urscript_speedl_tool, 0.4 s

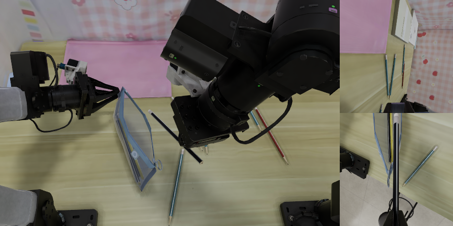R 31 362 160, -37 93 -3, 87 35 35, 6. L -134 496 344, 85 38 38, 34 -93 17, 16. Camera 596, 1 87 50, 100 -1 0

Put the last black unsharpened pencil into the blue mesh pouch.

speedl(in_tool([0.008, -0.019, 0.020, 0.00, 0.00, 0.01]), a=5) # right
rq_move(255) # right
speedl(in_tool([0.000, 0.000, 0.000, 0.00, 0.00, 0.00]), a=5) # left
rq_move(255) # left
